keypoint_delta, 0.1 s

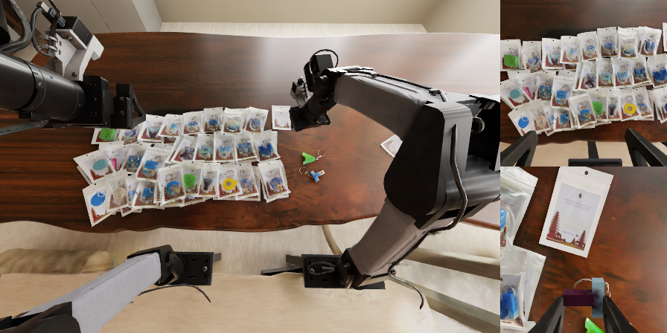R 166 493 384, -9 95 29, 96 1 27, 40. L -252 256 224, 0 88 47, 100 0 -1, 92. Camera 567, 0 91 42, 100 0 0

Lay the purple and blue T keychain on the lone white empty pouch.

R470521553518503502513503476 L500500500
